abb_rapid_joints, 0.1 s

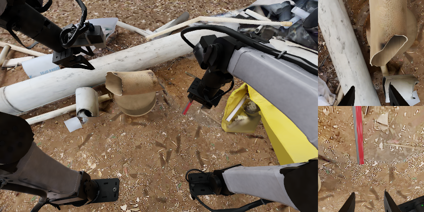R joints 11 91 73 -73 1 47, 270 -172 118, 0 -1 -100, -58 -81 1, 38. L joints 5 108 114 -87 24 93, 383 193 228, 20 -38 -90, -98 -5 -20, 45. Camera 57 0 548, 43 -6 -90, -5 -100 4
T_ROB_R: MoveAbsJ [11.0,91.2,73.3,-72.9,0.8,47.2], vmax, fine, tool0;
T_ROB_R: g_MoveTo 37.7;
T_ROB_L: MoveAbsJ [5.4,107.6,114.3,-86.6,24.1,92.6], vmax, fine, tool0;
T_ROB_L: g_MoveTo 45.2;

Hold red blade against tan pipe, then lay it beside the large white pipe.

Stop;
